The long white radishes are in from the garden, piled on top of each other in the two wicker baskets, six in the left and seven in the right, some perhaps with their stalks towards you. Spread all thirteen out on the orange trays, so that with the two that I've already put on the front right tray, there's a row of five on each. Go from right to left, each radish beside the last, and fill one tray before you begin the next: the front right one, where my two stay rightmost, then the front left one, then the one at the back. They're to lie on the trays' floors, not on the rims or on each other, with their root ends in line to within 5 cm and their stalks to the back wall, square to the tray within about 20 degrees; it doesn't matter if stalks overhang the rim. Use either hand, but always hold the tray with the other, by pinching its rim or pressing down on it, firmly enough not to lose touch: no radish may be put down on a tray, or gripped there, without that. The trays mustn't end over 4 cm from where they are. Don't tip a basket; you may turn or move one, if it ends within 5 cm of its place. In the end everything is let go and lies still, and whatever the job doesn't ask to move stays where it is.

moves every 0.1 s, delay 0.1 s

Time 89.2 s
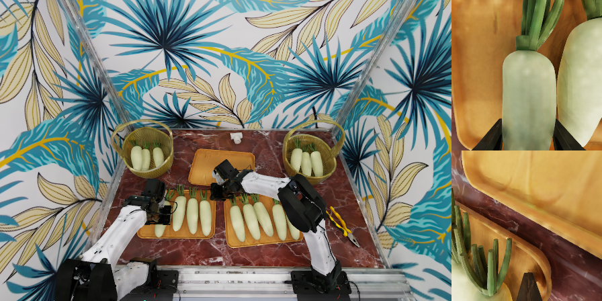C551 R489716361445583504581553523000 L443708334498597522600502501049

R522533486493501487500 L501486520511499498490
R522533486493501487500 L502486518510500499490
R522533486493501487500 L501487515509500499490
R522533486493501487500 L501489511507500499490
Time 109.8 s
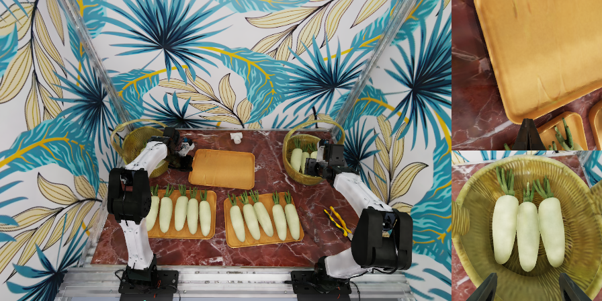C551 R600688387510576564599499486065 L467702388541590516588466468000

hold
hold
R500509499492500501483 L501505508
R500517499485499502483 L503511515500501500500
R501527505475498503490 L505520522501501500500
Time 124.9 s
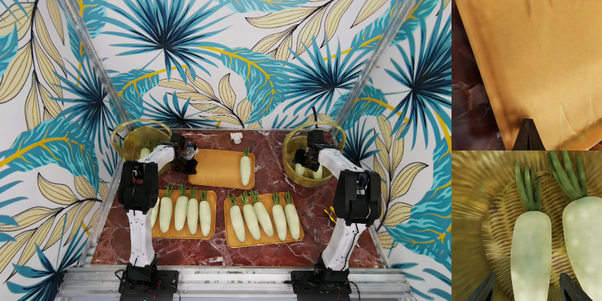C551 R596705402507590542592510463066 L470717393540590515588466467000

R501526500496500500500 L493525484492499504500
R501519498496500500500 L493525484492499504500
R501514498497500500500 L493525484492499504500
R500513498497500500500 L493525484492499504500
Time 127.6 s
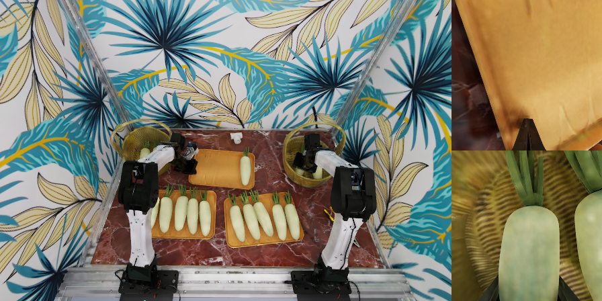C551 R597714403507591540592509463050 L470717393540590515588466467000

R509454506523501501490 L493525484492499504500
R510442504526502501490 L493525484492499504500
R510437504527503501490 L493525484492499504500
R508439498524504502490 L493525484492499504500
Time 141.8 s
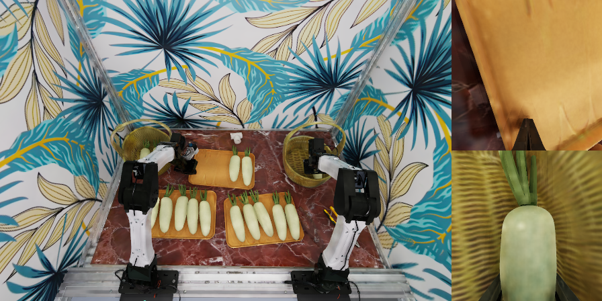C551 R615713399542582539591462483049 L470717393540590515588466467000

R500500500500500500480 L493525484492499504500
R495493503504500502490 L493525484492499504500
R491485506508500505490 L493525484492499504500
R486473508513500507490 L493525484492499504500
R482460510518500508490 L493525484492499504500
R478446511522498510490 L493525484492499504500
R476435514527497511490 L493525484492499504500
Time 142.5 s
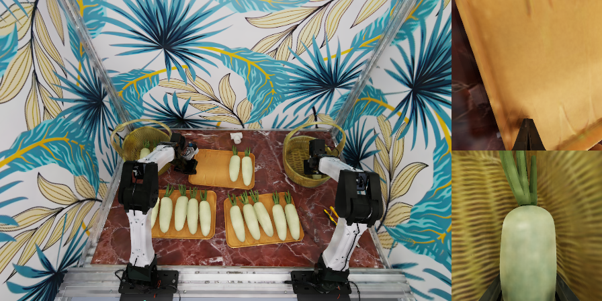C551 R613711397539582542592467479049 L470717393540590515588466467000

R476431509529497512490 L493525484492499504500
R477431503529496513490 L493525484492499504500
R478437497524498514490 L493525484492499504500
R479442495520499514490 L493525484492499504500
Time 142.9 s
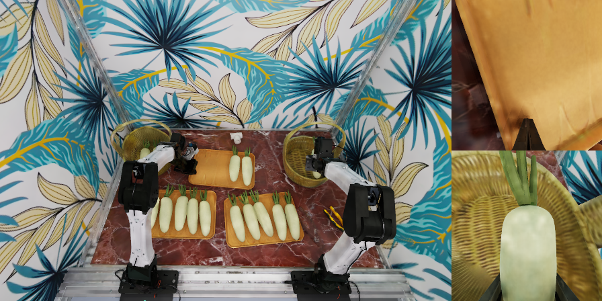C551 R609696395532575558594480474049 L470717393540590515588466467000

R476449490510501516490 L493525484492499504500
R472459481500503518490 L493525484492499504500
R464466475492503518490 L493525484492499504500
R459466472491503518490 L493525484492499505500
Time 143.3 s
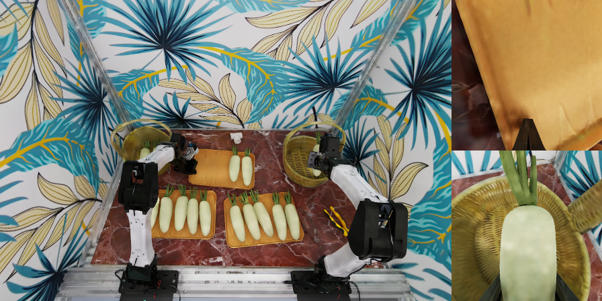C551 R604684391524576561595495469049 L470717393540590515588466467000

R451471463490502518490 L493525484492499504500
R446478454490502518490 L493525484492499504500
R442481450489501518490 L493525484492499504500
R440481450489500518490 L493525484492499504500
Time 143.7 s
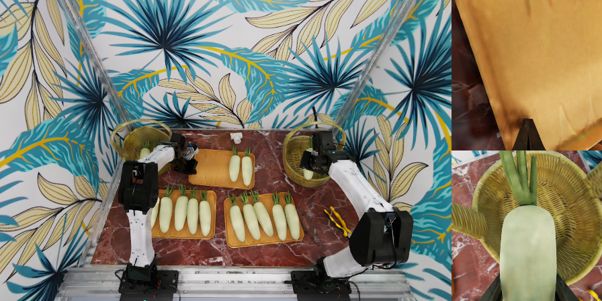C551 R592680383515584552594503467049 L470717393540590515588466467000

R441481457491499517490 L493525484492499504500
R441480464494499516490 L493525484492499504500
R439484480498497514490 L493525484492499504500
R437487494502495512490 L493525484492499504500
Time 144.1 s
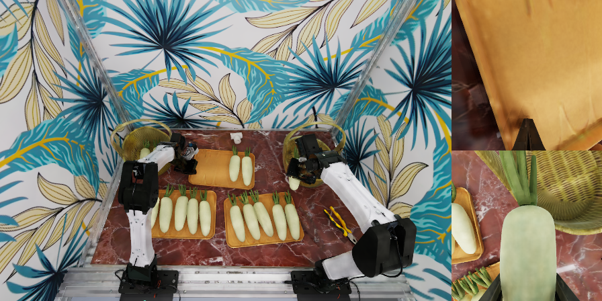C551 R572679369501592539594512468049 L470717393540590515588466467000

R435494513504494510490 L493525484492499504500
R434503528505494508490 L493525484492499504500
R428510540505494508490 L493525484492499504500
R424511544506493509490 L493525484492499504500
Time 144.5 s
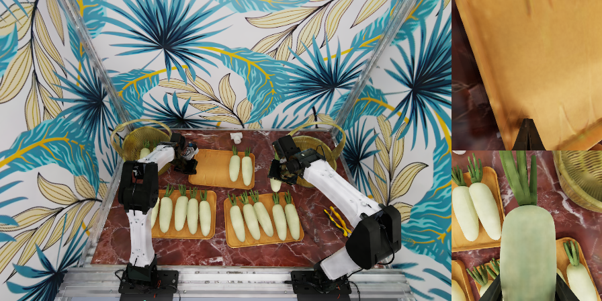C551 R553682370494593536595516474049 L470717393540590515588466467000

R421509545506493509490 L493525484492499504500
R421507544506492509490 L493525484492499504500
R421508542505492509490 L493525484492499504500
R422509539504492509490 L493525484492499504500
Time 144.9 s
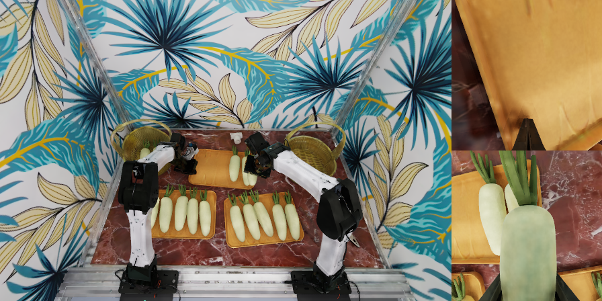C551 R534690381489593535596518480049 L470717393540590515588466467000

R427509534503492508490 L493525484492499504500
R432509530502492508490 L493525484492499504500
R444506524502493507490 L493525484492499504500
R454504519502494506490 L493525484492499504500
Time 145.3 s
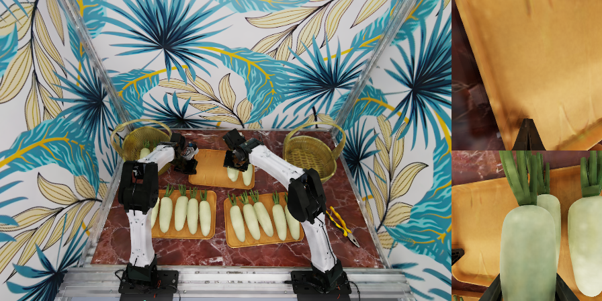C551 R510699394482592536596524488049 L470717393540590515588466467000

R468506511502496505490 L493525484492499504500
R478509506502497505490 L493525484492499504500
R486508500501497504490 L493525484492499504500
R489506500501497503490 L493525484492499504500
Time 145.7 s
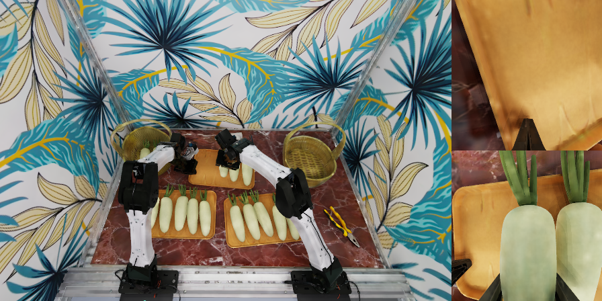C551 R503704398479591535596525490049 L470717393540590515588466467000

R490503499501497503490 L493525484492499504500
R490500500501497503490 L493525484492499504500
R489499500502497503490 L493525484492499504500
R489497500502498504490 L493525484492499504500
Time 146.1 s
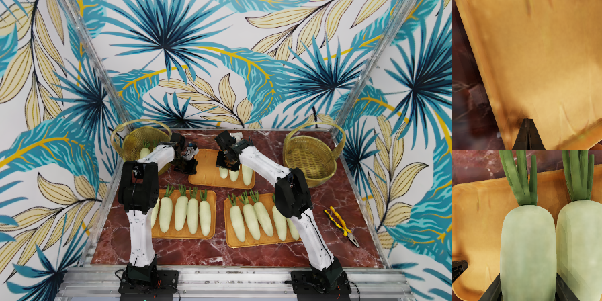C551 R503706398480591535596525490049 L470717393540590515588466467000

R489497500502498503490 L493525484492499504500
R490496499501497503490 L493525484492499504500
R490494500502498503490 L493525484492499504500
R492495500501498503490 L493525484492499504500
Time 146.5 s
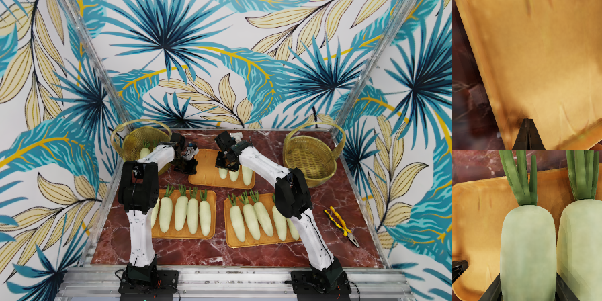C551 R502706398479591535596526490049 L470717393540590515588466467000

R495496501 L493525484492499504500
R498497501 L493525484492499504500
R500497502 L493525484492499504500
R500497501 L493525484492499505500
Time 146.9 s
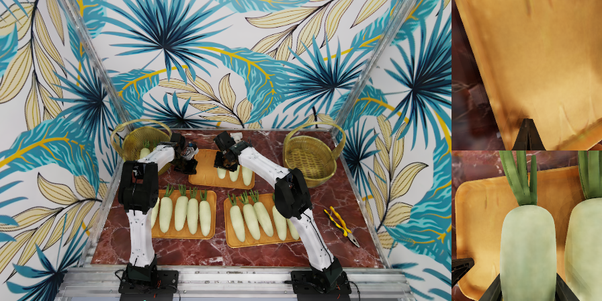C551 R500706398476591535596528492049 L470717393540590515588466467000

R501497501 L493525484492499505500
R501497501 L493525484492499504500
R501497502 L493525484492499504500
R501497502 L493525484492499504500
R501498501 L493525484492499504500
L493525484492499504500
L493525484492499504500
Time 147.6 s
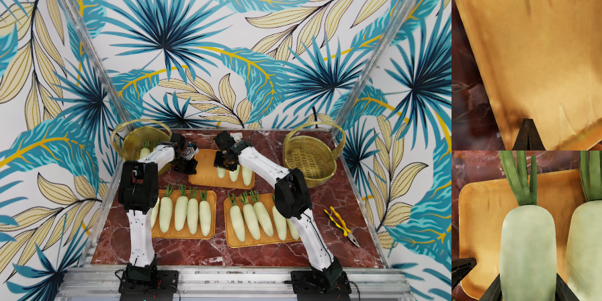C551 R500705398475590536595529493049 L470717393540590515588466467000

L493525484492499504500
L493525484492499504500
L493525484492499504500
L493525484492499504500
L493525484492499504500
L493525484492499504500
R500508501501500500490 L493525484492499504500
R499516502 L493525484492499504500
R499523502 L493525484492499504500
R499525503 L493525484492499504500
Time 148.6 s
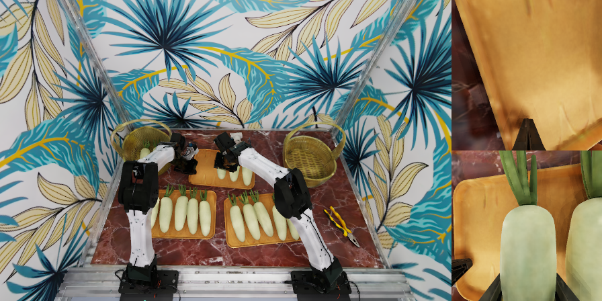C551 R500707398476591535596528493049 L470717393540590515588466467000

R499523503 L493525484492499504500
R500520502501500500490 L493525484492499504500
R499513503501500500514 L493525484492499504500
R499508503501500500509 L493525484492499504500
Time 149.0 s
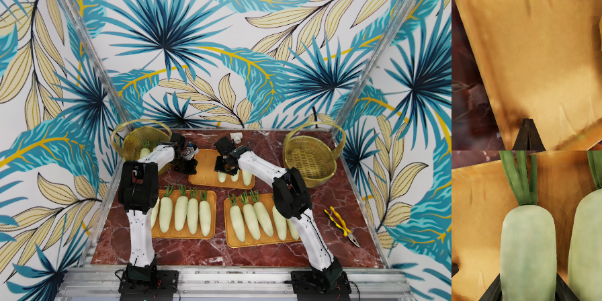C551 R500713397476591535596528493049 L470717393540590515588466467000

R500508503500500500507 L493525484492499504500
R501509501 L493525484492499504500
R500509501 L493525484492499504500
R500509500 L493525484492499504500
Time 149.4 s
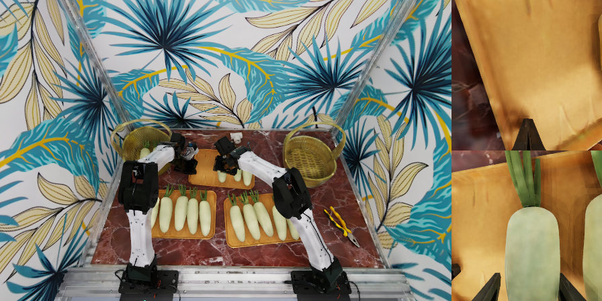C551 R500712397475590536596529493058 L470717393540590515588466467000

R500509500 L493525484492499504500
R502496496498500499500 L493525484492499504500
R504481492497501498500 L493525484492499504500
R504462489498500498500 L496518488494499502500
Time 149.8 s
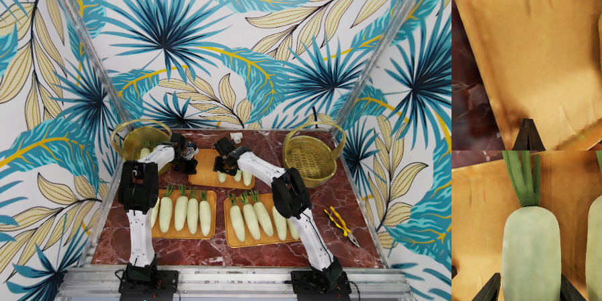C551 R500714397476591535596528493058 L470717393540590515588466467000

R503445489 L498511493496500500500
R505442494501496499500 L499501495498500499500
R508441497503492500500 L500491498499500498500
R522451506505485499500 L499476495498500499500
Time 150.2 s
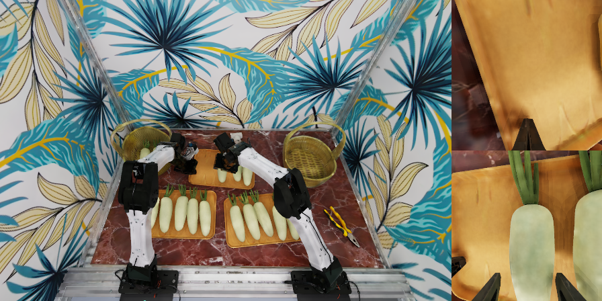C551 R501707396478592533596526494058 L470717393540590515588466467000

R536461514506480498500 L497461492497499500500
R556473527507478497500 L493448494499497501500
R569484534507477496500 L490439495501496502500
R567493532506479496500 L476436496507490505500
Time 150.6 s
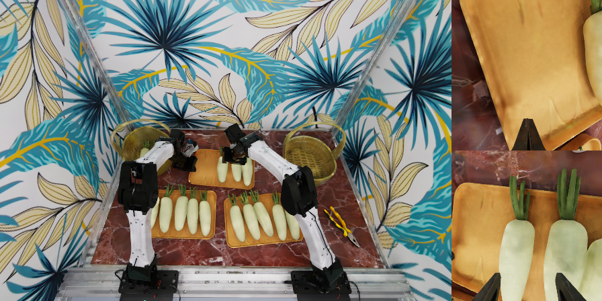C551 R512701403475591532597523510058 L470710394540591513588466467000

R559494530506481497500 L463439496512484508500
R544496523505486498460 L443441491516477511540
R535500517503490498460 L428444490518473514540
R517500510501495500460 L419451494521471515540
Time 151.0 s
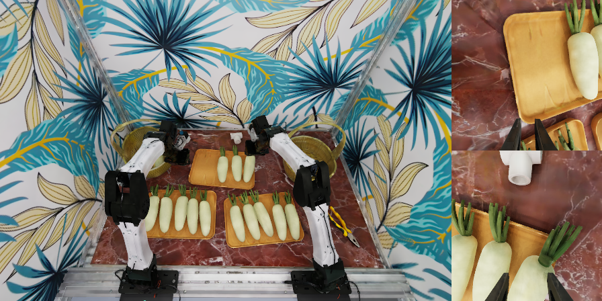C551 R535702414475591533596518522030 L461693392532590528593475474027

R506499505500498501482 L416457498523471515526
R499496501499499502494 L415476501523472514519
R498493500 L415489503522473513506
R497492500 L422501505519476511500
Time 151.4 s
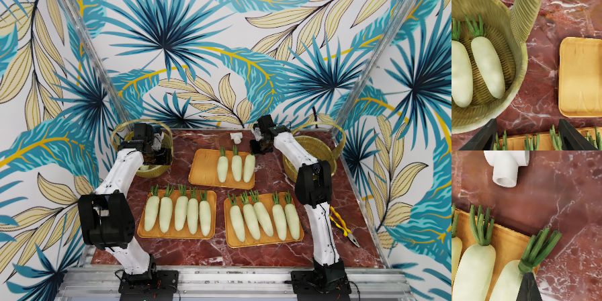C551 R539703416475591533595518524000 L437684390510586551600491496066

R497494499 L430505506518479509500
R497495498 L445501506516483508500
R498496498 L455497504514486507500
R499496498 L470490504511490505500
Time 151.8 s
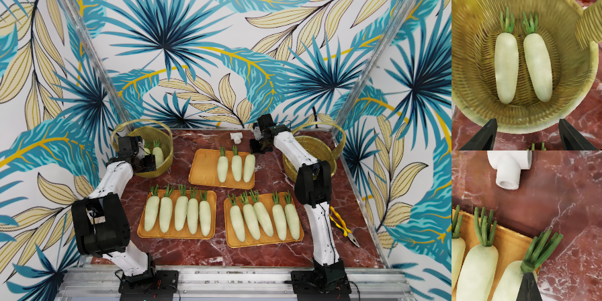C551 R538702416474591533595518524000 L418692389494581558599498514066

R499497499 L479488501508493503500
L487488500506495502500
L490490498505496502500
L492490498504496501500
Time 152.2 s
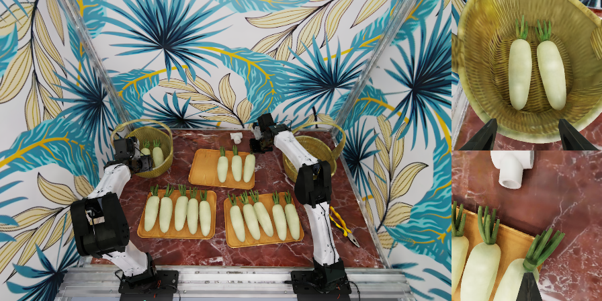C551 R538701416473591532595519525000 L414692390490578561598499518066

L492491497504496501500
L492490497504496501500
L492490497504496501500
L493490498504496501500
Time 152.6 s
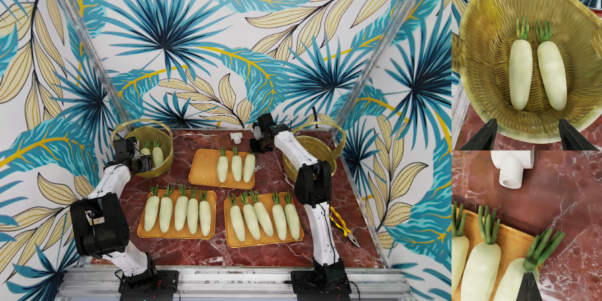C551 R538701416473591532595519525000 L413691390489578562598499518066

L496492500503497501500
L498497500
hold
L500502499
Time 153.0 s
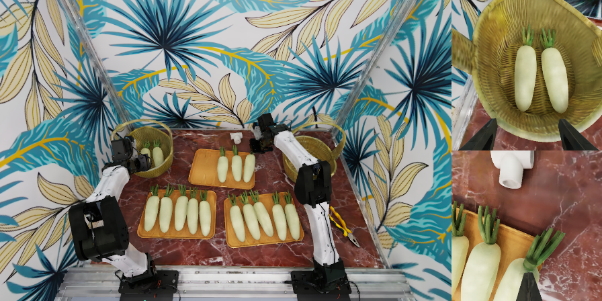C551 R538702416473591532595519525000 L412689389486576564598500521066

hold
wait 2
R498499491498501503500 L496502504498501507494
R496498481495501506500 L491505509496500514494
R495497461490501511500 L490510519492501522500
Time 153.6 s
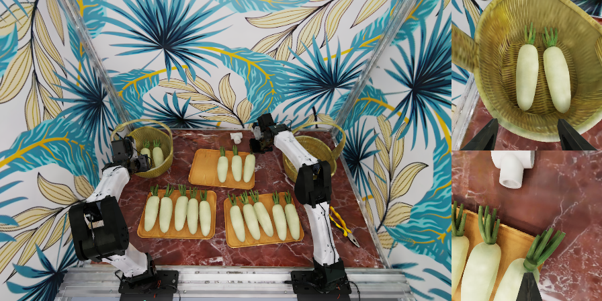C551 R538703415473591531595520524000 L411689389484576563597502523062

R494487447487501515500 L491515529489502528500
R493486430483500517500 L496521538489504525500
R492484427483500518500 L497525540490503521500
R494481437487500517500 L495526539493502512500
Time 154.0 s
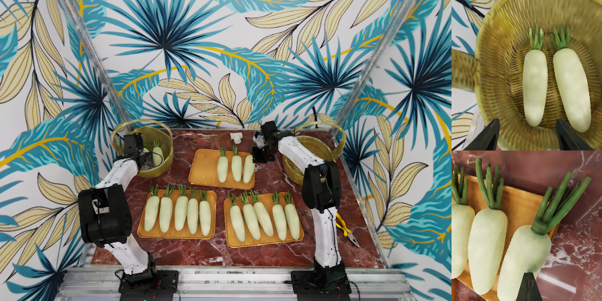C551 R538705399463591517592533520000 L410694397469576557595524520060

R495479449491500516500 L494527539496501505500
R495487468496500512500 L492528531498502502500
R496496478499500509500 L491531524
R497511491501501505500 L492533516
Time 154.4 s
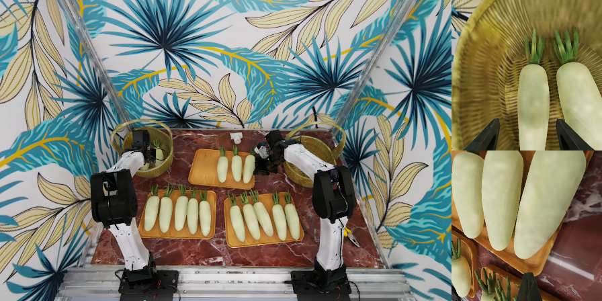C551 R537703384453588507588545516000 L408701407465576555594530518060

R497521498503501503500 L489533514
R495524501503501502500 L491527511499502500500
R493528500 L495522508
R496527497499501500500 L499516506
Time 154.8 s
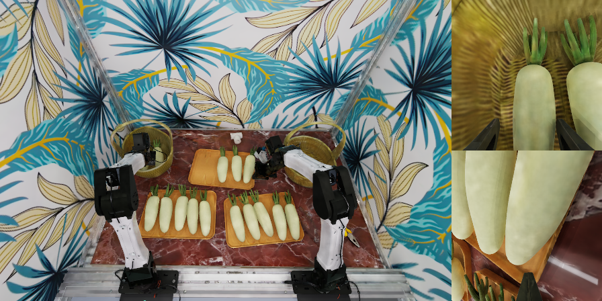C551 R537709383451587508586548516000 L405709410464576554593531519060

R500524493497501499500 L501512505498502499500
R501519491497501498500 L502513503497502499500
R503519489497501496500 L502514502497502499500
R507526485494501494500 L502514502497502499500
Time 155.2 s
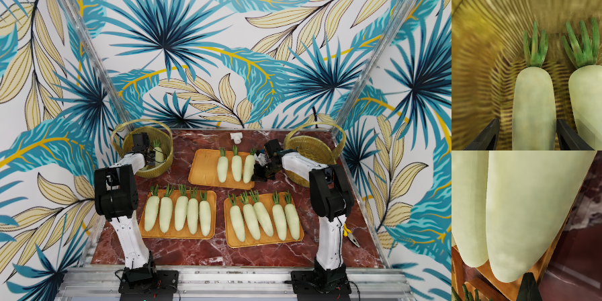C551 R536714384450586508586548515000 L405709410464575555593531519060

R511531480492502492500 L501514502497502499500
R512532479491502492500 L501511502497502500500
R514531477490502491500 L501506502
R515530477490502490500
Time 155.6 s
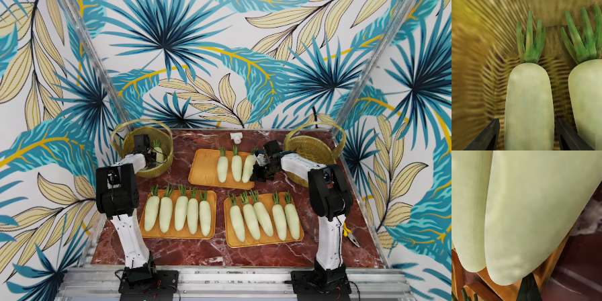C551 R535715384449585509585550516000 L405713410465577554594530517060

R515530477490502490500
R515530477490502490500
R516530477490502490500
R516530477490501490500
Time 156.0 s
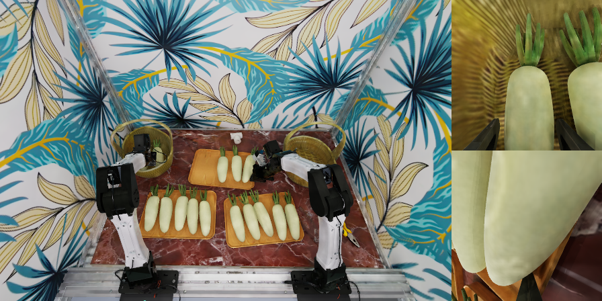C551 R535716384449585509585550516000 L405712411465577554594531516060

R516530477490501490500
R516530477490501490500
R516530477490501490500
R516530477490501490500 L500500499500500500468
R516530477490501490500 L500500500500500500468
R516530477490501490500 L500500500500500500480
R516530477490501490500 L500500500500500500481
